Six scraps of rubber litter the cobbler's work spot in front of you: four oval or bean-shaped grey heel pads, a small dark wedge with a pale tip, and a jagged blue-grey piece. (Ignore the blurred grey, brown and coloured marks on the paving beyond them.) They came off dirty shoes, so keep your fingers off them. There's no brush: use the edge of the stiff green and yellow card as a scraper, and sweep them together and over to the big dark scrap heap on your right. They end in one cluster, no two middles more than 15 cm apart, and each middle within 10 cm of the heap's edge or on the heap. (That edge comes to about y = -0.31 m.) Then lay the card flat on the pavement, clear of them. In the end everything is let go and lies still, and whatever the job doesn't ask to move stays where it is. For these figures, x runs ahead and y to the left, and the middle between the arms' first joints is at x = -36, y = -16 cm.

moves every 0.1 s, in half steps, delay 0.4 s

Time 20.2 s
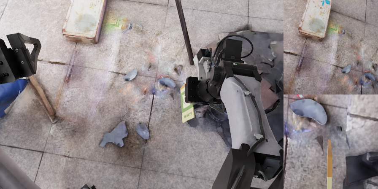C569 R536680316472593522596529500003 L444606312521563575595468500084

R504482501502508500498
R505482505
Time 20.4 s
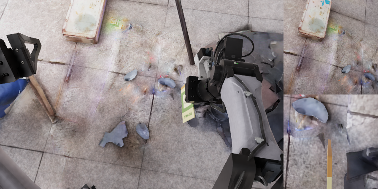C569 R536679315473594521596528499003 L444606312521563575595468500084

R503484506
R503490506
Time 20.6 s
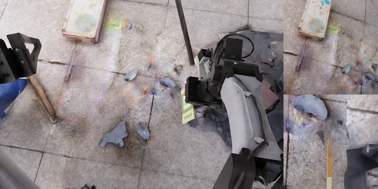C569 R536680314473594520596528497003 L444606312521563575595468500084

R500496502
hold
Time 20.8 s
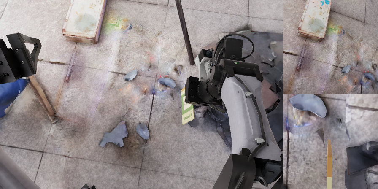C569 R536679314473594520596528495003 L444606312521563575595468500084

hold
R474502517
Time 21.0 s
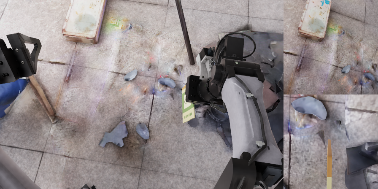C569 R536677314474594522596528494003 L444606312521563575595468500084

R447504534
R407506559501502504498
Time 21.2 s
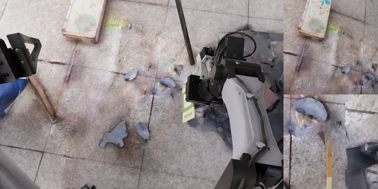C569 R536677314474594522596528494003 L444606312521563575595468500084

R381516577499504506498
R373530587495510507498
R372534593497514507498
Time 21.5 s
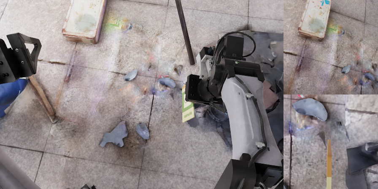C569 R535677315474594522596528494003 L444606312521563575595468500084

R373530599499516506498
R373528601501516506498
